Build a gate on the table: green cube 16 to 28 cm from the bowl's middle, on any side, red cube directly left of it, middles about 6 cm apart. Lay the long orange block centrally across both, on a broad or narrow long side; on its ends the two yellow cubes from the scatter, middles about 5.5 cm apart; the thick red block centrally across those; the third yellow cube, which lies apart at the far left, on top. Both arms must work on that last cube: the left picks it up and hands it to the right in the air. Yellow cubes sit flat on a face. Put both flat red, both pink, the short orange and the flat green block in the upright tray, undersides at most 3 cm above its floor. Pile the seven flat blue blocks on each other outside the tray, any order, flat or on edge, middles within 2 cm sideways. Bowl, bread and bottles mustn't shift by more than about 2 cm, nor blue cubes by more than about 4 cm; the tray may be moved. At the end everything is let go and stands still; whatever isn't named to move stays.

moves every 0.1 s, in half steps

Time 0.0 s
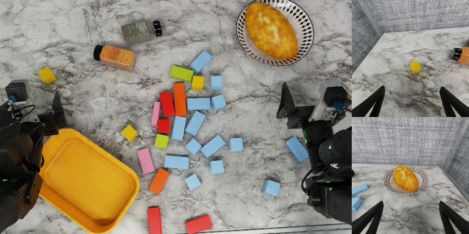C576 R572659312496516599600498505092 L416668307482542589598513513093

R497506492487504499500 L506504484487502499500
R494512485473508497500 L511506467476506497500
R474488474465508496500 L521478450468510496500
R458466469458510496500 L528448443465512496500
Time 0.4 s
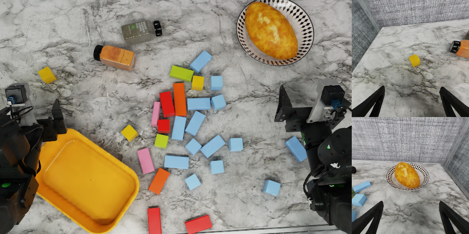C576 R568655310496523597600498505092 L416666303484551585599513511093

R446458462448510493500 L535432428458514496500
R446472452437512491500 L540440412448516496500
R445494441427512491500 L543462392437518494500
R445504431423512489500 L541478379432518495500
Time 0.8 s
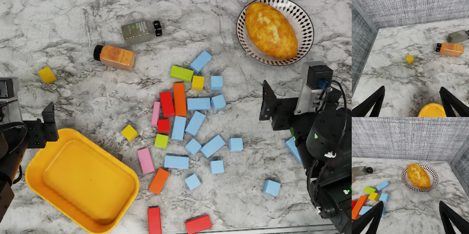C576 R554641306493541591600499508092 L422648295491562578599512502093

R449506429427512488500 L539492379432516495500
R457506433435512488500 L536496383438514495500
R475514441446512490500 L529500400448512496500
R475512441450512489500 L527494404452510495500
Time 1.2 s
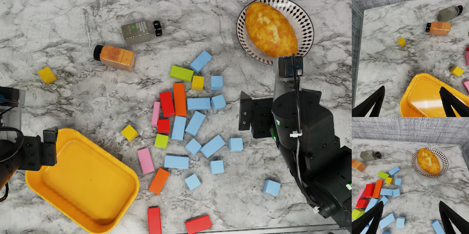C576 R542638299494565575600499509092 L427644282498580560599510491093

R465498441451510491500 L527486404455510495500
R464490450460508492500 L527482417460510496500
R462484451461510494500 L527482417460510496500
R463488445458510493500 L526486413458508496500
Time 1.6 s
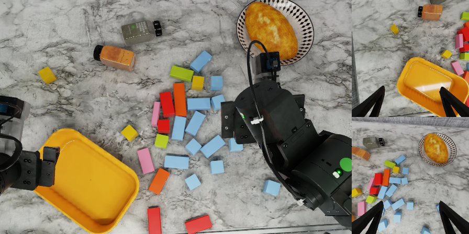C576 R534636294496577563600499508092 L431640273501587549599507485093

R461488449461508494500 L523488419460508496500
R460490448461508494500 L522484438470506497500
R469492446461508494500 L517486456479504498500
R469490451464506494500 L516486471485502496500
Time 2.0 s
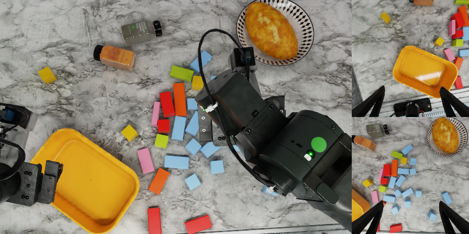C576 R524632288497588548600499507092 L434636265505593536598503480093

R480494455471506494500 L512488479490502497500
R487494465477506495500 L508492484493500497500
R490494475484504494500 L505496487494500499500
R487492485489504498500 L505498489
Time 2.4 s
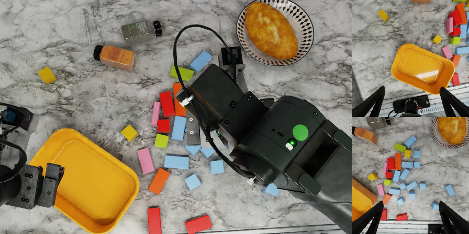C576 R520630285498592539600500505092 L435635264505594534598502479093

R489494488492502499500 L503496490
R489494491493502497500 L503496493
R489492491493502497500 L503496493
R487492492 L503496493
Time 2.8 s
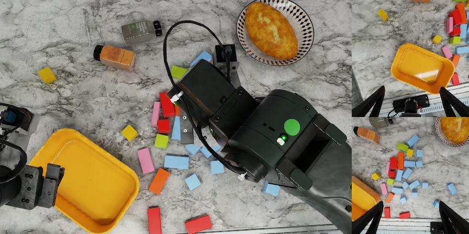C576 R517629285497593537600501505092 L435635263505594534598502479093

R489494491 L503496493
R494498492 L503496493
R500500493 L503496493
R503500493 L501498494
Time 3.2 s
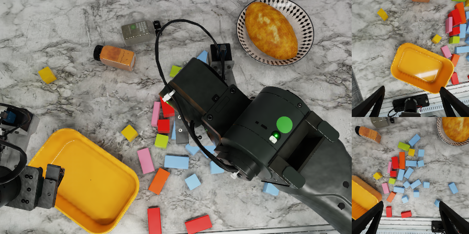C576 R515629285498593536600501504092 L436635263506594533598502479093

R504498495
R504498495
R504500495
R504500495
R504500495
R504500495
R504500495
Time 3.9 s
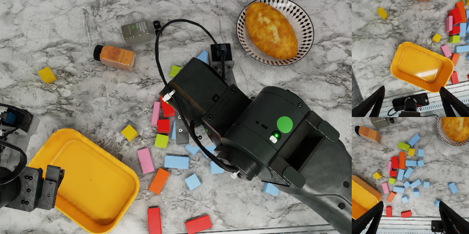C576 R515629285498593536600501504092 L436635262506594533598501479093

R504500495
R502500496
hold
hold
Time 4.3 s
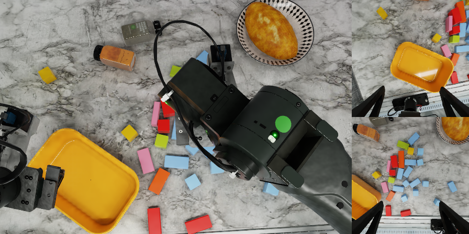C576 R516629284499594535600500504092 L436635262506594532598501479093

hold
hold
hold
hold
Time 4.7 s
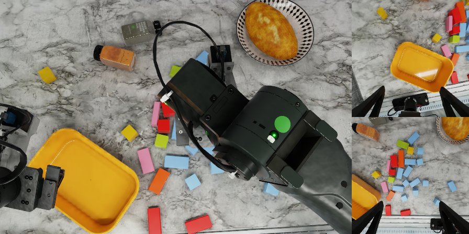C576 R516629284499594535600500504092 L436635262506594532598501479093

R481510508505504506460
R463522517510506510460
R448546517509510513471
R443568514507514510491
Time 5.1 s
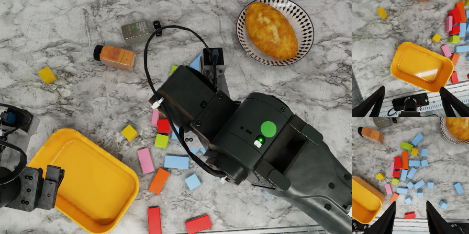C576 R511632284496593537600503502047 L436635262506594532598501479093

R443576514507516510500
R443578514507518510500
R445576512507518510500
R445576512505518511500
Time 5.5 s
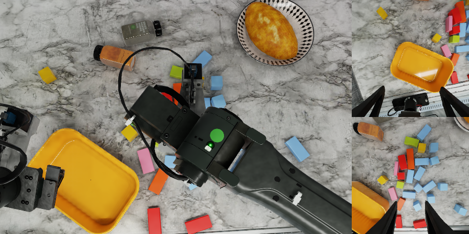C576 R502644284496593538600506496045 L436635262506594532598501479093

R459556512506516508500
R463558510506516508500
R460562509506516508500
R455576505505516506500
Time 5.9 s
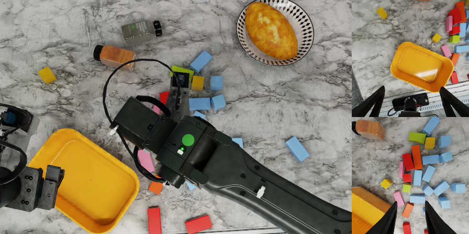C576 R495653285495592539599509489045 L436635262506594532598501479093

R465566506502514503500
R469568505503514505500
R472562505503516505500
R474566504503516505500
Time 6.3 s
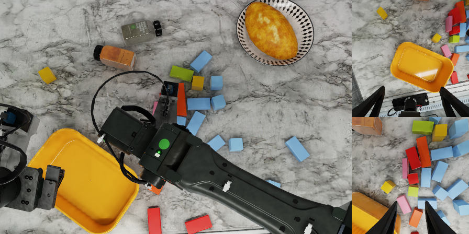C576 R489663284496592539598511483045 L436635262506594532598501479093

R475564503502514503500
R488546504502510503500
R500536503502506499500
R508532501
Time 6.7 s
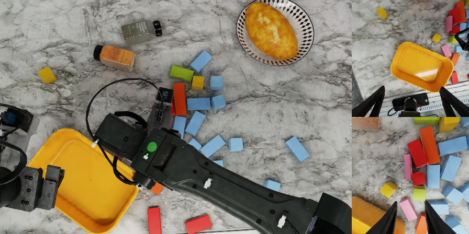C576 R486669284496592539597513479045 L436635262506594532598501479093

R512536499500502493500
R515540497499502491500
R514538495499502491500
R514534495500502493500
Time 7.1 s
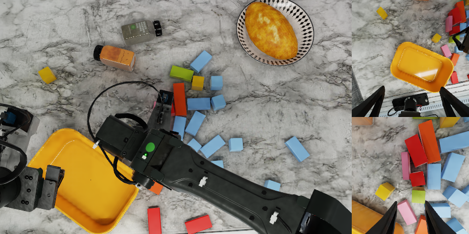C576 R487673284497593538597511478045 L436635262506594532598501479093

R514532495500500493500
R515532497500500493500
R515528497500500493500
R513524498500500493500
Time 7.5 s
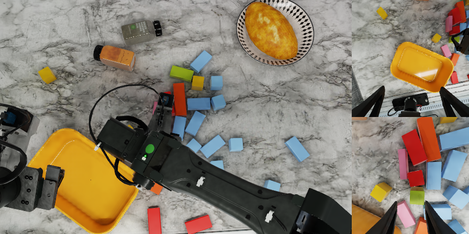C576 R487675283499593537597510478045 L436635262506594532598501479093

R512518499501500494500
R512516499
R512516499
R512516499501500494500
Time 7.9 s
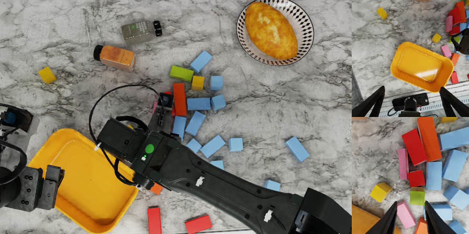C576 R487675283498593537597510478045 L436635262506594532598501479093

R513516498500500493500
R513516498501500494500
R513516498501500494500
R513514498501500494500
R513514501501500494500
R513512501
R513514501
R513512501
R512514499
R512512499
R513512501
R513512501
R512514499
R513514501
R513512501
R512512499
R512512499
R513512501
R512512499
R512514499
R518528497497500490500
R524540495494502485500
R527554493493502480500
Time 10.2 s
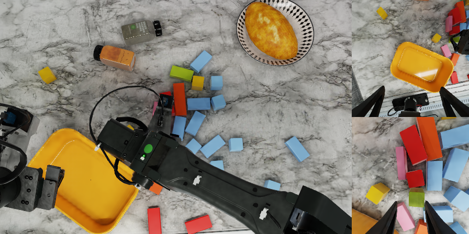C576 R488678283501593536597508478045 L436635262506594532598501479093

R527556493493502480500
R524546495494502485500
R521538495496502488500
R519530496497500490500
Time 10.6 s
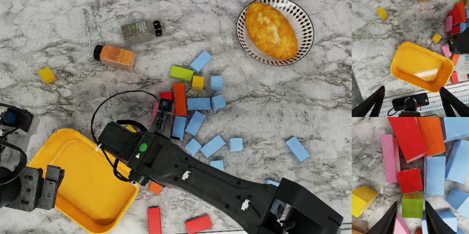C576 R489685282506594533597502478045 L436635262506594532598501479093

R519528496497500490500
R518526497497500490500
R518524497499500491500
R518520497499500491493
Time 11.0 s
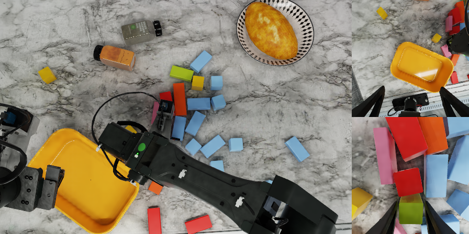C576 R490687282508594532597499477043 L436635262506594532598501479093

R516514498500500493493
R516514498500500493500
R516514498500500493500
R516514498500500493500
R516514498500500493500
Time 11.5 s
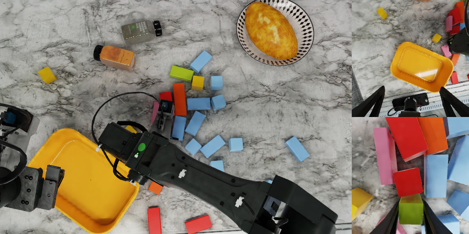C576 R490687282508594532597499477038 L436635262506594532598501479093

R516512498500500493463
R515512497498500494463
R516512496498500494473
R515512494498500494473
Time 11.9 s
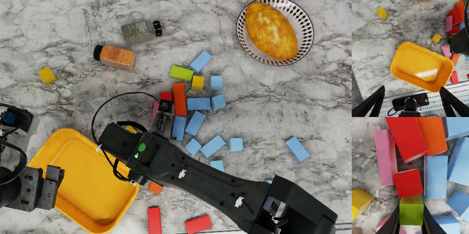C576 R490687282508594533597499477029 L436635262506594532598501479093

R514512495498500494473
R514506495
R512500496498500497490
R514488495497500500490
R515476494
R519448492498502501490
R522418489
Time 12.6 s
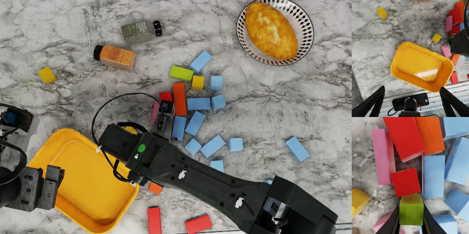C576 R490687282509594533597498478029 L436635262506594532598501479093

R519410492
R511388502503500508490 L508504504499498498460
R504380509504500512490 L516510508496494498460
R505374514505500514490 L522514514493492497469
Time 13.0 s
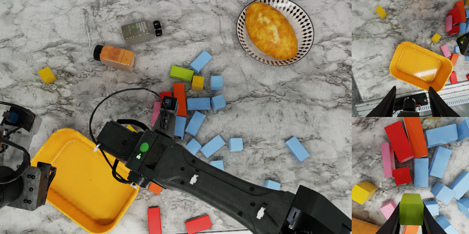C576 R492675281510594533597498477029 L437636263506595531598500480052

R525386529507496517490 L540526521489486495490
R546404543508494519490 L555534525485482493495
R554426545507492517490 L555534525487480492500
R559454541508488514490 L556536526484476492500
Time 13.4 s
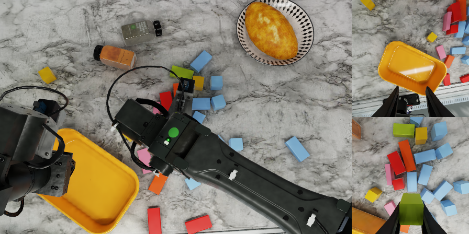C576 R501664287505593536597503477029 L445642265506597522599497485045

R558476537507482513490 L559536524484472492500
R560486536507480510490 L566540524481472491500
R560484538508480511490 L567542521479472491500
R558482542509480513490 L564542521479472491500
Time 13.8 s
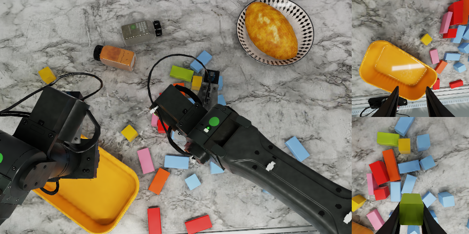C576 R514666292505593536598502481029 L455648269507599512600493497045

R558482540508480511490 L563540519479472491500
R535478532508482511490 L547530511484478492500
R535480532508482511490 L546530509483480493500
R541484532508482511490 L550532508479478495500
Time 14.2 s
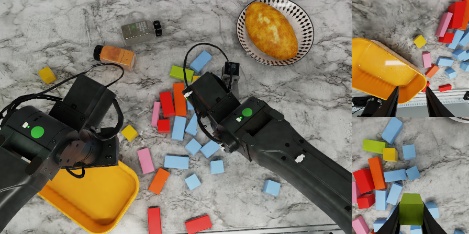C576 R525668296503593537599502486029 L463653272510599504599490508045

R556490534508482511490 L561540513477478495500
R541484530510484510490 L546536506479482495500
R538482532510482510490 L541534505480480497500
R539482534511480509490 L541530510482480496500
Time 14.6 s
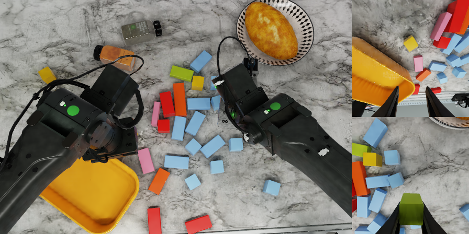C576 R535671300503593536599501490029 L471659276513599497598488518045

R554486538511480509490 L550536515479478495500
R543482533511484509490 L537532508480484497500
R537480535513482511490 L529542506486486498500
R540482538513480511490 L523546505492490499500
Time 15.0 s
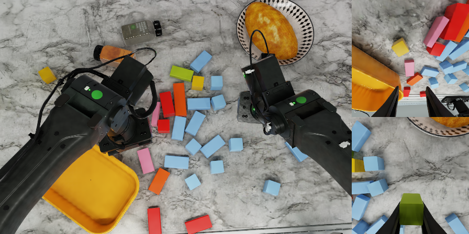C576 R546673303502593536600501493029 L477664279516598492596487527045

R554486540514480510490 L526560509494492499500
R542482534513484508490 L520554503494494502500
R537484538515482507490 L505556489491496504500
R535484542516480506490 L495552479487498507500
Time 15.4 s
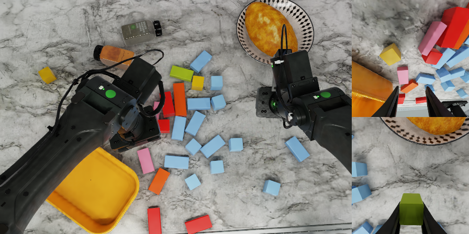C576 R556675307500593537600501497029 L480670281517598493595485529045

R542490541516480506490 L487552472486498508500
R542494539513484505490 L487552472487498509500
R519494530512484506490 L487542475489500508500
R504502519508486504490 L489530478490500507500
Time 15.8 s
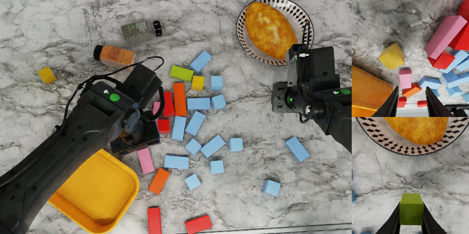C576 R565676311500592539600500499029 L480674280516598490595488530045

R497508512506488505490 L492522481492500506500
R497514507503492505490 L492520481490500507500
R497512507503494505490 L490520480490500507500
R500508510505494506490 L490520480490500507500
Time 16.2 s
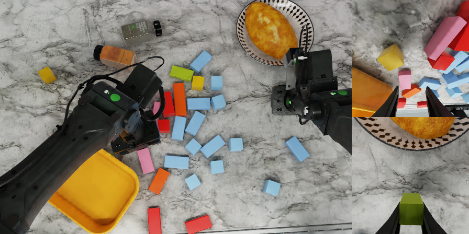C576 R565680310500593537600499502029 L480675280516598490595487530045

R500504510506496505490 L490518480490500507500
R500504510506496505490 L489518481490500507500
R499504508505496506490 L489518481490500507500
R498502511505496506490 L490518480490500507500
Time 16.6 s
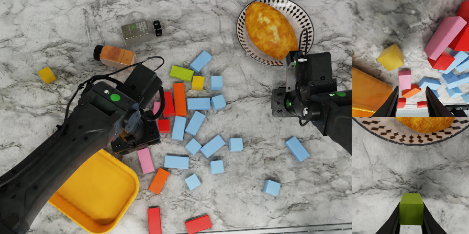C576 R566682309501593536600499502029 L480675280516598490595487530045

R497496512506496505490 L490518480490500507500
R494492512507496507490 L490518480490500507500
R492490513507496507490 L489518481490500507500
R492490513507496507490 L489518481490500507500
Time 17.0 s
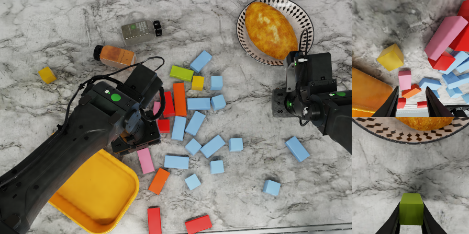C576 R567683309501593536600498502029 L480675280516598490595488530045

R492488513507496507490 L489516481492500506500
R491490511507496507490 L489514481492500506500
R491490511507496507490 L490512483492500506500
R491490511507496507490 L490512483494500505500
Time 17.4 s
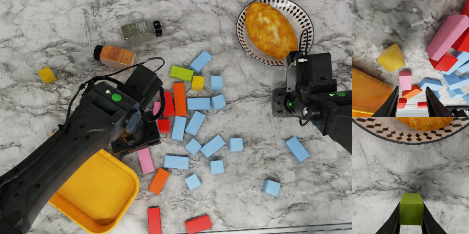C576 R567683309501593536600498502029 L480675280516598489595488530045

R491488511507496507490 L491510484494500505500
R492488513507496507490 L491512484494500505500
R494488512506496505490 L491510484494500505500
R494490509506496505490 L491510484494500505500
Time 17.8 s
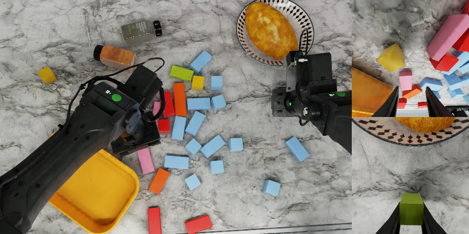C576 R567683310500593536600499503029 L480676280515598489595488530045

R496490508506496505490 L493510483494500505500
R496490508506498505490 L491510484494500505500
R496488508505498504490 L491510484494500505500
R495488511505498504490 L491510484494500505500
R494488509506498505490 L491510484494500505500
R494488509506498505490 L491510484494500505500
